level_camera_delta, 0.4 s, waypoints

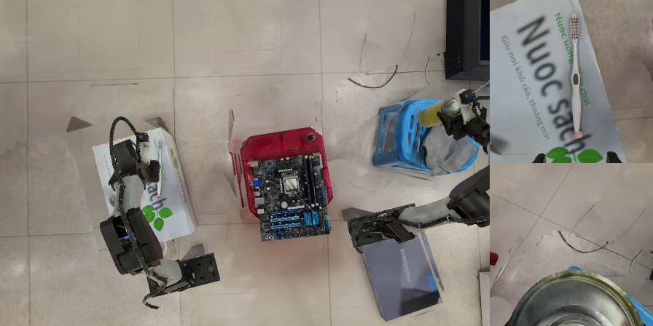R 610 1308 209, -35 72 61, 88 1 48, 63. L -302 1396 40, 1 99 16, 100 0 -3, 38. Camera 1794, 0 100 4, 100 0 0

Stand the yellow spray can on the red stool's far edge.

R476481500499499500490 L500500500500500500499
